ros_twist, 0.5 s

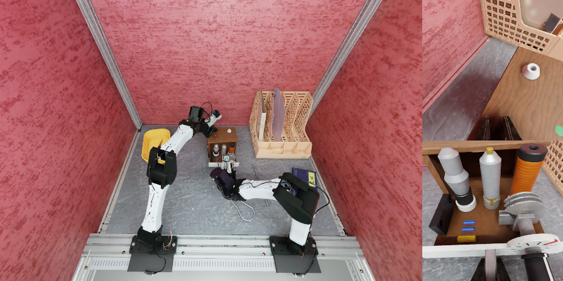R 349 -12 87, 88 2 -48, 2 -100 -1, 10. L 559 37 166, 47 -64 -61, -82 -57 -4, 17. Camera -119 63 891, 63 -1 -77, 0 -100 1

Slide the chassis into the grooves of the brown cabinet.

right_twist: {linear: {x: 0.003, y: -0.002, z: -0.007}, angular: {x: 0.00, y: 0.00, z: 0.00}}
right_gripper: {position: 0.000}
left_twist: {linear: {x: 0.000, y: 0.001, z: 0.002}, angular: {x: 0.00, y: 0.01, z: 0.00}}
left_gripper: {position: 0.016}
